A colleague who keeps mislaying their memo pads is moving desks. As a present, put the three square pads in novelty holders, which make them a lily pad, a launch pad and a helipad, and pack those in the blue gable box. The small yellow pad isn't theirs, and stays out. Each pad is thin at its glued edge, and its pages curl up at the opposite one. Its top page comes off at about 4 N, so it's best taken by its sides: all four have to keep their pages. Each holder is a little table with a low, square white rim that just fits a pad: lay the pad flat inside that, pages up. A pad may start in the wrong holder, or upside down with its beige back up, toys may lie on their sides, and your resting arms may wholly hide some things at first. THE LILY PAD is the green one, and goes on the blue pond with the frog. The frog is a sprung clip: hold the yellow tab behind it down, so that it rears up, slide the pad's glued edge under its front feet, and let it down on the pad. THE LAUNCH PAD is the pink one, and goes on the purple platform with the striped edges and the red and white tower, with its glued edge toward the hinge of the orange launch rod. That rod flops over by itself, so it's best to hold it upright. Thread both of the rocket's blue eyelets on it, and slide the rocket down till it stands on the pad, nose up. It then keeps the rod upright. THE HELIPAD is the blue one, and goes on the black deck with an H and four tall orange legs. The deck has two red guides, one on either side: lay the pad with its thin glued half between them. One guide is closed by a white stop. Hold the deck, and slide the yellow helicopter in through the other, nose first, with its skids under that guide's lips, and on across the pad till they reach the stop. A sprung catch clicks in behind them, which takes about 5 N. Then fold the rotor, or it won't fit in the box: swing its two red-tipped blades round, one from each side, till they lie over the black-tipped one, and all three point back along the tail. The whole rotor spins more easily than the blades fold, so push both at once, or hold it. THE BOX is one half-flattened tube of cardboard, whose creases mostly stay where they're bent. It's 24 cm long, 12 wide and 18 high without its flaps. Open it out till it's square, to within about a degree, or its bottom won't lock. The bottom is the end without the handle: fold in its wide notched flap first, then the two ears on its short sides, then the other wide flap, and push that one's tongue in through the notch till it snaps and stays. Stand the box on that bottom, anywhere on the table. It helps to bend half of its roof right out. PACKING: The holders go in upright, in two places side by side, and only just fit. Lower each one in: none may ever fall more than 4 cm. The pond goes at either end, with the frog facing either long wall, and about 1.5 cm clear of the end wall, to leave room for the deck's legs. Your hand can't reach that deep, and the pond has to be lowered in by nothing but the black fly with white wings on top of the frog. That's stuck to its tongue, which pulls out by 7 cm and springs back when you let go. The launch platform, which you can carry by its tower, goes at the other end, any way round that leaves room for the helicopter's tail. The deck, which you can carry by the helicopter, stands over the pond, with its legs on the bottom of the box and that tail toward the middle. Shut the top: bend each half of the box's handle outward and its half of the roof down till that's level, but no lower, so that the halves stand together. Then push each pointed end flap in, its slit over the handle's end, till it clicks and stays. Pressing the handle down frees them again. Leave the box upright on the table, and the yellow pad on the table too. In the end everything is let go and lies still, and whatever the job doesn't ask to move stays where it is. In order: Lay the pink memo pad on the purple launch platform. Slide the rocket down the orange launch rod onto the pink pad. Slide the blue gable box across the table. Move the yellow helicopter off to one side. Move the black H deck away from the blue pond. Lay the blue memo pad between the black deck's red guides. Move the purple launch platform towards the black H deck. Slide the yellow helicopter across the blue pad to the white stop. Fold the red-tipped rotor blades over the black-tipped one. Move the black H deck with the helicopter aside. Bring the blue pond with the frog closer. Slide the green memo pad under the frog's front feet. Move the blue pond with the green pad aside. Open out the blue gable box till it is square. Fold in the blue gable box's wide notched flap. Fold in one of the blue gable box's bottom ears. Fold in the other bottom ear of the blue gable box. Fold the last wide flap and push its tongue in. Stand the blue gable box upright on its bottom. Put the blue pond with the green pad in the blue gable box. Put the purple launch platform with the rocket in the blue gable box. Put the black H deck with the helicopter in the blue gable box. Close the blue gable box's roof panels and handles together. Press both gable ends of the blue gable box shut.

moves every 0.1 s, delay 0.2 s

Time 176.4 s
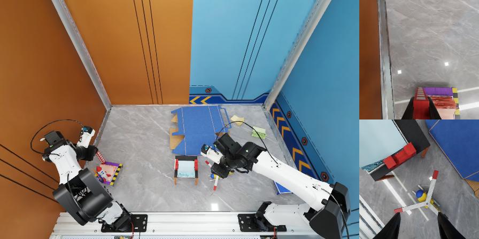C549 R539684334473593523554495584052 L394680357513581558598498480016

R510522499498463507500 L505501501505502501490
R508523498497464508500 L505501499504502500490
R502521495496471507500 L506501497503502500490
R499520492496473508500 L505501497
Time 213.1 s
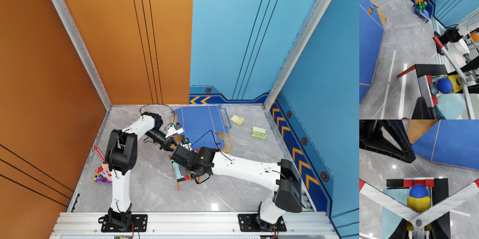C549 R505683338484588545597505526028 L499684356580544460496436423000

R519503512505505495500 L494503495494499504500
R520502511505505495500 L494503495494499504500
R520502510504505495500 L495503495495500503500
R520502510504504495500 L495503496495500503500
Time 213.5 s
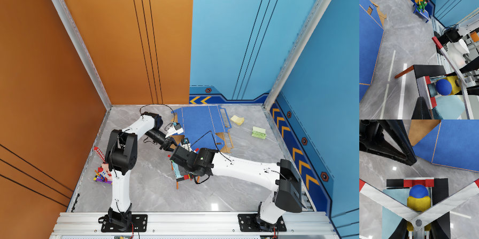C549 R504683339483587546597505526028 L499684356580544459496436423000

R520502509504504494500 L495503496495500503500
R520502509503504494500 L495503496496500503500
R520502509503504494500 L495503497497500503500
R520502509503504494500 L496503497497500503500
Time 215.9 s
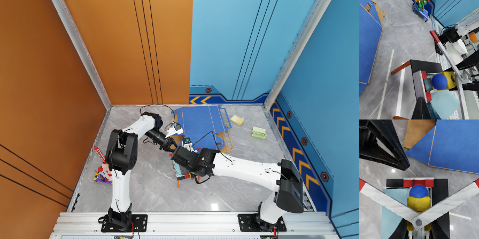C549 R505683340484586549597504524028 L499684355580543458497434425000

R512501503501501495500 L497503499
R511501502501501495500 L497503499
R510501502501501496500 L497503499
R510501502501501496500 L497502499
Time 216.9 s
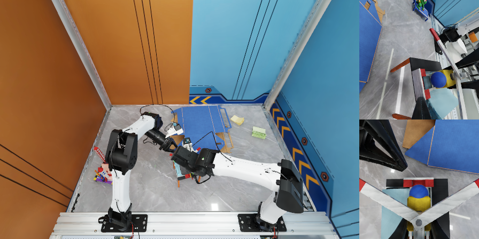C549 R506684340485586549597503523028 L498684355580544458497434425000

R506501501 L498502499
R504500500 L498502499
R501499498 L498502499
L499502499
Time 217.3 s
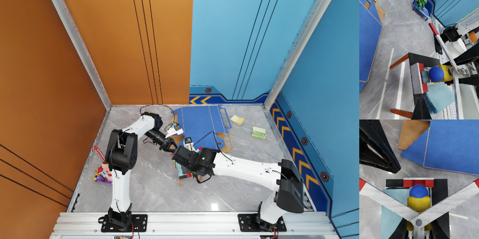C549 R508684342488585551598501522028 L498685355579544458497434425000

hold
hold
R501499498499499499519
R501499498499499499519
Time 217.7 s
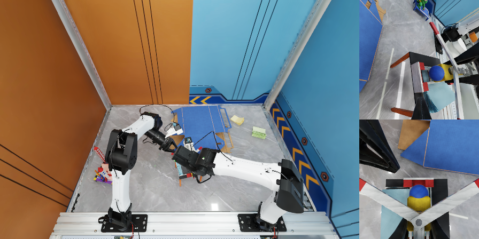C549 R508684342488585551598501522028 L498685355579544458498434425000

R499499499500500500512
R493496501501500503500
R492496501501500504500
R492496501501499504500
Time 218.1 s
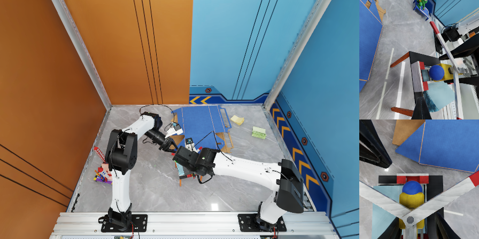C549 R510685341492587549597497522045 L498685355579544458498433425000

R492496501501499504500
R492495501501499504500
R491494501501500504500
R491494501501500505500
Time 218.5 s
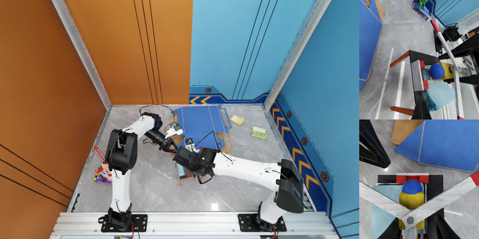C549 R511685341492587549597496522045 L498685354579544458498433426000

R491494501501500505500
R490494502501500505500
R490494501501500505500
R490494502501500505500
R490494502501500505500
R490494502501500505500
R490494502501500505500
R490494501501500505500
R491494502501500505500
R491486500501500504500 L500501496
R492478498501499504500 L500503491500499500500
R492470498501500504509 L500504488
R493467497501500504509 L501501490503498499500
R494467499501500504515 L502495496507499498500
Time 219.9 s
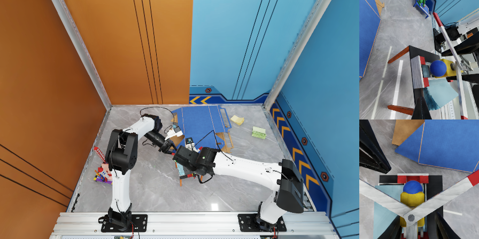C549 R511683341492587549597496522047 L497688352579543456499429429000

R496469500501500503510 L502497499508500499500
R494476508500500502506 L503499502508500499500
R492482514 L503502502507501499500
R490491519 L503504502507501499500
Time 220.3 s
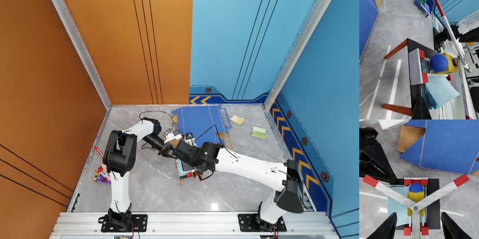C549 R510674341490586550598498522063 L497689349580542457501428431000

R490500518 L502505502507501499500
R489502514498497500500 L502506503507502500500
R489499508498497502500 L501506503508502501500
R487497506498497503500 L501506503508502501500
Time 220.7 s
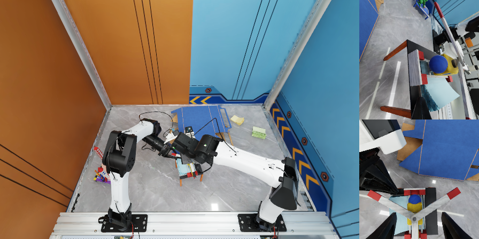C549 R509672347492586551598497520064 L497689349581540458500428431000

R487497506498497503500 L501506503508502501500
R487498507498497503500 L500506503508503502500
R487499508498497503500 L500506503508503502500
R488499508498497503500 L500506503508503502500
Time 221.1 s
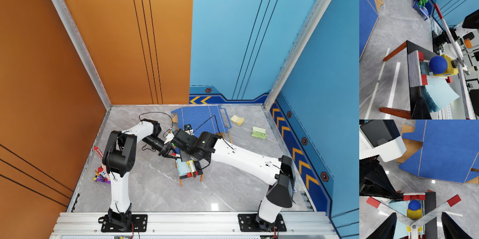C549 R509671350492586550598497521064 L497689349582540458500427431000

R487498506499497503500 L500506503508503502500
R488498503499497503500 L500506503508503502500
R488498501499498503500 L500506503508503502500
R488497500499498504500 L500506503508503502500
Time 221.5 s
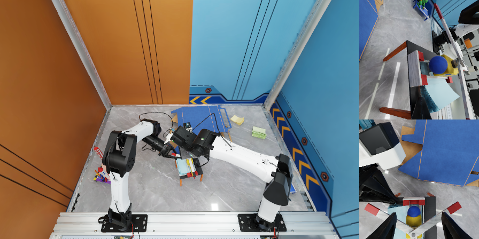C549 R508672352493587550598496521064 L497689349582540458500427431000

R488498500499498504500 L500505503508503502500
R489498500499498504500 L500505502506502502500
R489498500499498504500 L500505502505502501500
R489498500499498504500 L500505503504501501500
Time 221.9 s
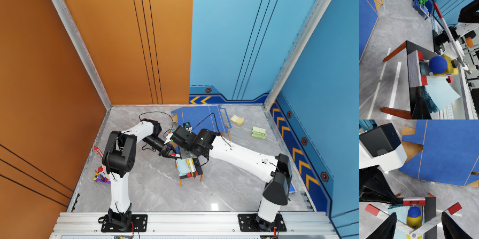C549 R508672352493587550598496521064 L498689349581541458500429430000

R489498500499498504500 L499505502504501501500
R489498500499498504500 L499505503504501501500
R490498501499498503500 L499505502504501501500
R491498501500499503500 L499505502504501501500
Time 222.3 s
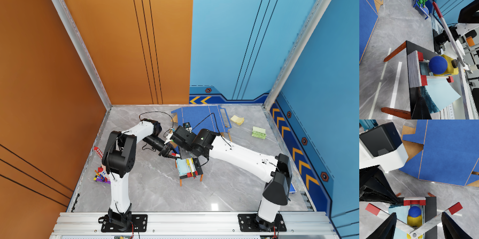C549 R508672352492587549598497522064 L498689349581541458500429429000

R494499501 L499505502504501501500
R497499500 L499505502504501501500
R497499500 L499505502504501501500
R497499500 L499505502504501501500
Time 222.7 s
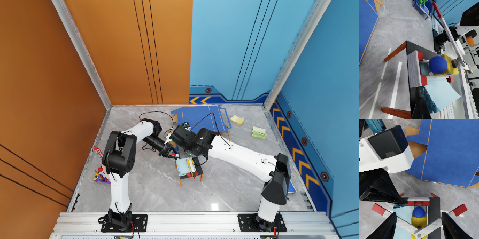C549 R506671352490587548597499523064 L498689349581541459500430429000

R497499500 L499505502503501501500
R497499500 L499505502
R497499500 L499505502
R497499500 L499505502
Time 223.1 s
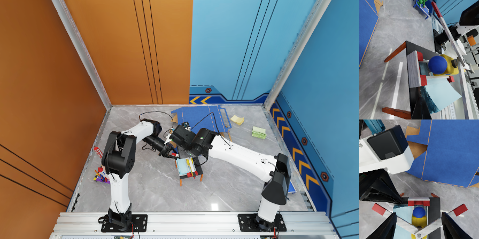C549 R506671352490587548597499523064 L498689349581542459499431428000

R498499500 L499505502
R498499500 L499505502
L499505502
L499505502
R499500505 L499505502
R498501510 L499505502
R498504511 L499505502
R500507511 L499505502
R500511506 L499505502
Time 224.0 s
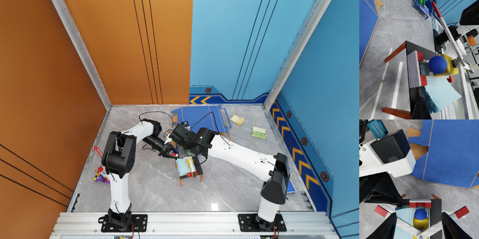C549 R505671354489587549597500523064 L498689349581542459499431428000

R500513503 L499505502
R502518501 L499505502
R503521500 L499505502
R504517494 L499505502
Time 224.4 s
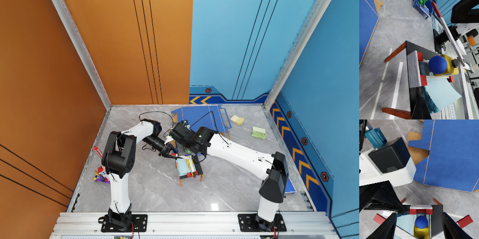C549 R504673356488586549597501522064 L498689349581542459499431428000

R505511488 L499505502
R506506482 L499505502
R508499479 L499505502
R510496475 L499505502
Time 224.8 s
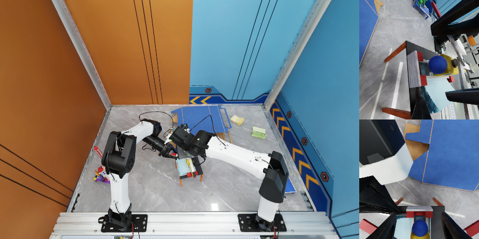C549 R505679355490587548597499523064 L498689349581542459499431428000

R512497474 L499505502
R513498475 L499505502
R514499475 L499505502
R514500475500502498500 L499505502
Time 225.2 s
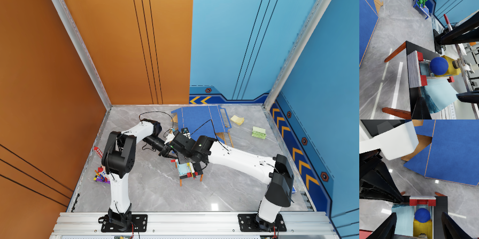C549 R505678349488587548597501524064 L498689349581542459499431428000

R515501474499502498500 L499505502
R516501473499502498500 L499505502
R518502473499502497500 L499505502
R518502473499502497500 L499505502
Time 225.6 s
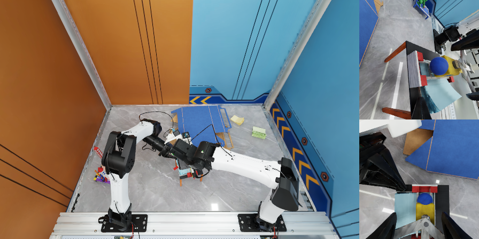C549 R505678343487586549597502524064 L498689349581542459499431428000

R518501476499503497500 L499505502
R517501482500503497500 L499505502
R517500485500503497500 L499505502
R517500488501502497500 L499505502
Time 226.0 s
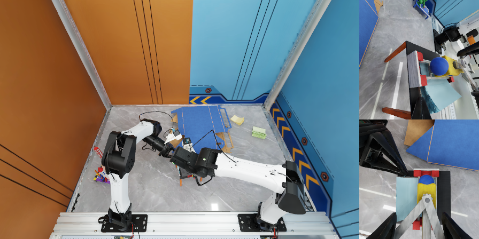C549 R507678336487587548597502524064 L498689349581542459499431428000

R516500488501502497500 L499505502
R516499489501502497500 L499505502
R515499490501502497495 L499505502
R516500490501502498495 L499505502
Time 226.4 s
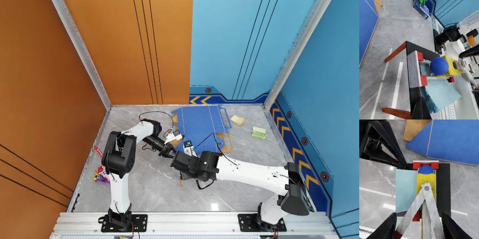C549 R507678332487587547597502523064 L498689349581542459499431428000

R516500491501502498490 L499505502
R515499494502502498490 L499505502
R513498496502501498490 L499505502
R513498498502501497490 L499505502
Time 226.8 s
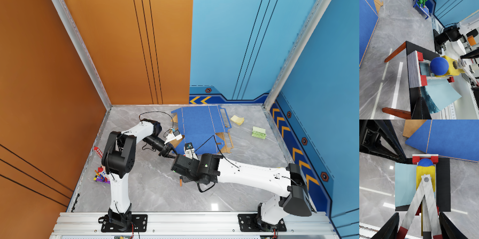C549 R508679330487587547597502523054 L498689349581542459499431428000

R513498498502501497491 L499505502
R513498499502501497495 L499505502
R512498499502501498500 L499505502
R512498499502501498500 L499505502
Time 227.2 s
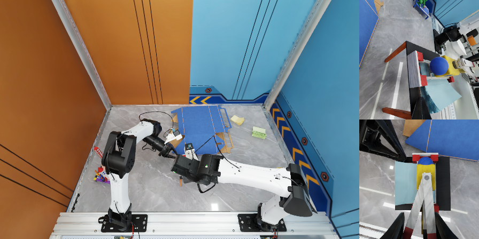C549 R508679329488588547597502523041 L498689349581542459499431428000

R512498499502501498500 L499505502
R512498499502501498500 L499505502
R512498499502501498500 L499505502
R510498499502501498500 L499505502
R507498499 L499505502
R504500500 L499505502
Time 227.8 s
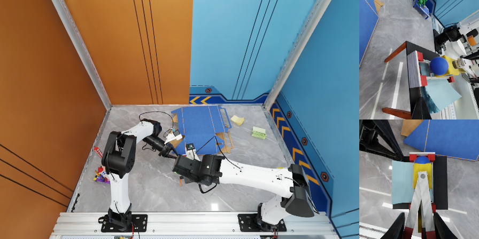C549 R510679329488587547597501523041 L498689349581542459499431428000

R503501500 L499505502
R502501500 L499505502
R502501500 L499505502
R502501500 L499505502
R502501500 L499505502
R502501500 L499505502
L499505502
L499505502
R501500500500500500495 L499505502
R500500500500500500495 L499505502
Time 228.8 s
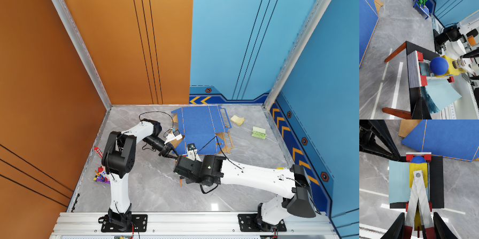C549 R511678329489587549598500522041 L498689349581542459499431428000

R500500499500500500495 L499505502
R500500500500500500495 L499505502
R500500500500500500495 L499505502
R500500500500500500495 L499505502
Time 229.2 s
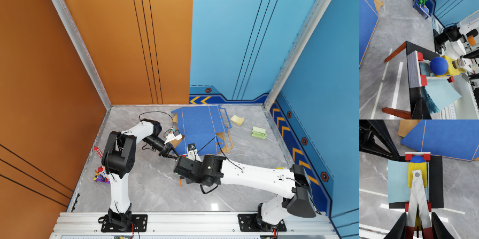C549 R512678329490587549598499522034 L498689349581542459499431428000

R499500500500500500495 L499505502
R499500500500500500495 L499505502
R499500500500500500495 L499505502
R499500500500500500495 L499505502
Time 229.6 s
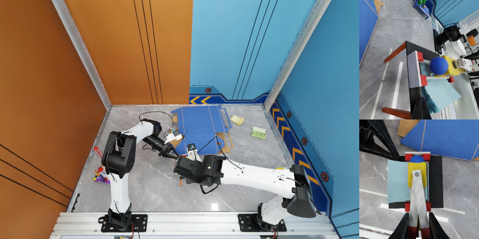C549 R512678329490587549598499522028 L498689349581542459499431428000

R499500500500500500495 L499505502
R499499500500500500495 L499505502
R499499500500500501495 L499505502
R499499500500500501495 L499505502
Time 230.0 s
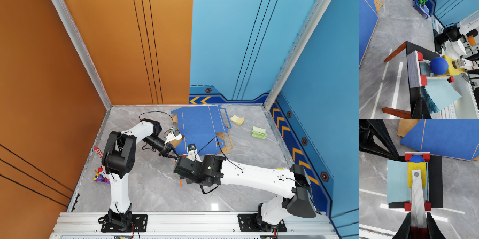C549 R512678329490587549598499522021 L498689349581542459499431428000

R498500500500500501495 L499505502
R498499500500500501495 L499505502
R498500500500500501495 L499505502
R498500500500500501495 L499505502
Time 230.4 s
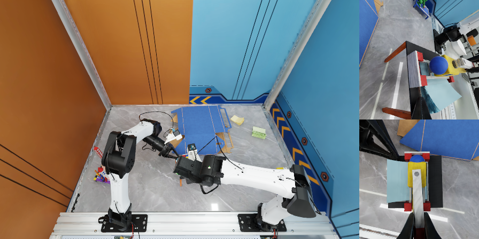C549 R512678329490587549598499522014 L498689349581542459499431428000

R499499500500500501495 L499505502
R500500501500500500495 L499505502
R500500501500500500495 L499505502
R500500501500500500508 L499505502
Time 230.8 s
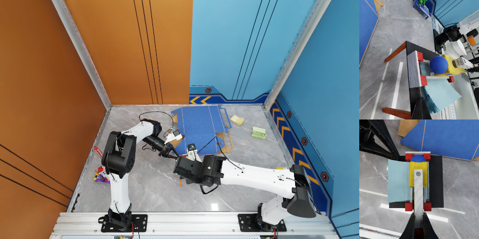C549 R512678329490587549598499522011 L498689349581542459499431428000

L499505502
L499505502
L499505502
L499505502
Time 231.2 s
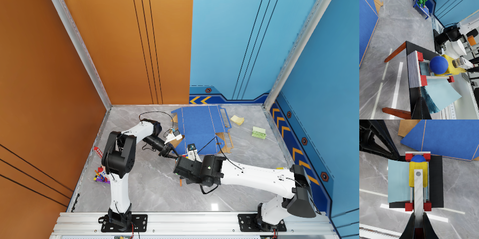C549 R512678329490587549598499522011 L498689349581542459499431428000

L499505502
L499505502
L499505502
L499505502
L499505502
L499505502
L499505502
L499505502
L499505502
R499500499500500500524 L499505502
R499500499500500500524 L499505502
R499500500500500500514 L499505502
L499505502
L499505502
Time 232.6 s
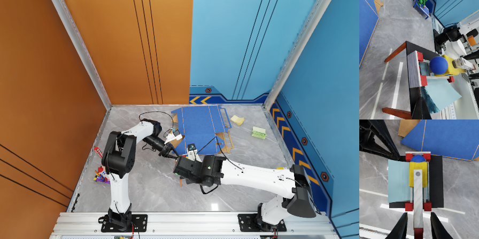C549 R512678329490587549598499522033 L498689349581542459499431428000

L499505502
L499505502
L499505502
L499505502
L499505502
L499505502
L499505502
L499505502
L499505502
L499505502
L499505502
L499505502
L499505502
L499505502
R500492500 L499502502
R500483500 L499500502
R500477500 L499498502
R502477499 L499495501
R504488499 L499492504
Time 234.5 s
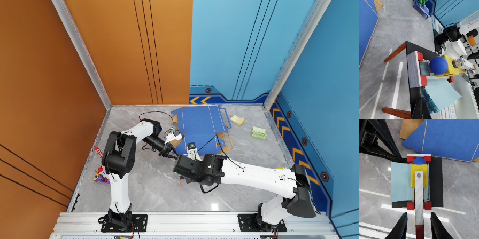C549 R511675329489586549598500522033 L498689349581542459499431428000

R506497498499500497500 L498489507
R505503499499500497500 L497486511
R504504499 L497485511
R502503499 L498483509495499498500
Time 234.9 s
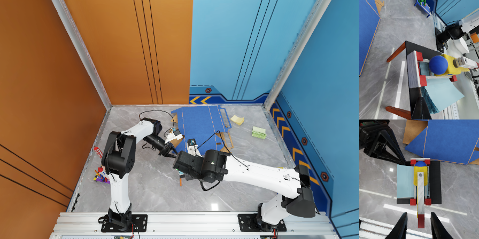C549 R511669329488586549598501522033 L497689350579546460500434425000

R501503499 L499485503493498497500
R502503499 L498484502492498497500
R501503500 L498482503492497497500
R501503500 L498480506492497496500
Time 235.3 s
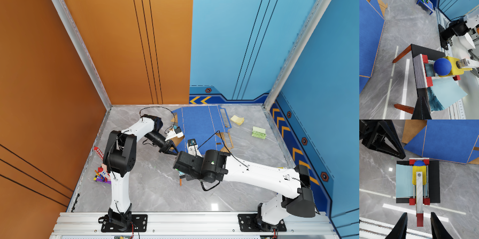C549 R511669329489586549598501522033 L497688353577550460499438422000

R501503500 L498481506492496496500
R501503499 L499483503491496496500
R501503499 L499484500491496496500
R501503499 L500485499491497496500
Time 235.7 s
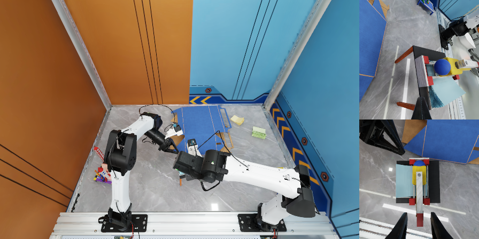C549 R511669329489586549598500522033 L497687355577550460499438421000

R501503500 L500485499492497496500
R501503500 L500485500492496495500
R501503500 L501485500492496495500
R501503499 L501486500492496495500
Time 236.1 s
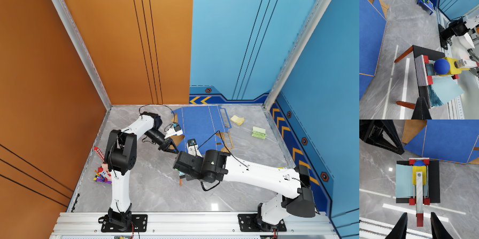C549 R511669329489586549598500522033 L496687355576550459499438422000

R501503499 L501485500492496495500
R501503499 L501485500492496495500
R501502500 L501485500492496495500
R501503500 L501485500492496495500
R501502500 L501485500492496495500
R501502500 L501486499493496495500
R501502500 L502488498494497496500
R501502499 L503491498495498497500
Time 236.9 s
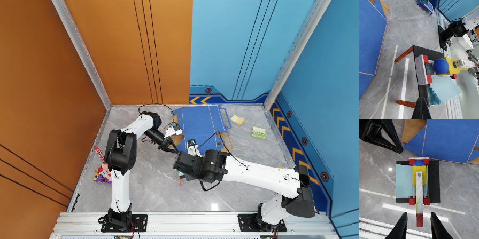C549 R511670329489586549598500522033 L496686356577549459500436423000

R501502499 L503492498496499497500
R501502499 L503493499497499497500
R501502500 L503494499497499497500
R501502500 L503495499497499497500
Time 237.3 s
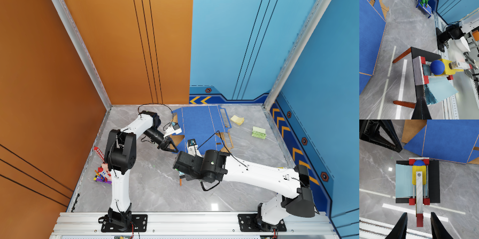C549 R511670329489587549598500522033 L496685356578547459500434425000

R501502500 L503495499498499497500
R501502500 L503495499498499498500
R501502500 L503494499498498498500
R501502500 L503494499498498498500
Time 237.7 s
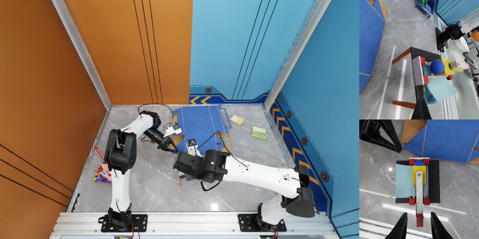C549 R511670329489587549598500522034 L496684356578547458499434425000

R501502499 L503494499498499498500
R501502499 L503494499498499498500
R501502499 L503494499498499498500
R501502500 L503494499498499498500
R511491505499499499500 L503489499497499504514
R520480509499498499500 L502484498497500510508
R522475510500497500500 L501484498497500513505
R528472512500496502500 L500487494496499517504
R533474513500494503500 L499490491496498520506
R534480513499494503500 L498490491497498521500
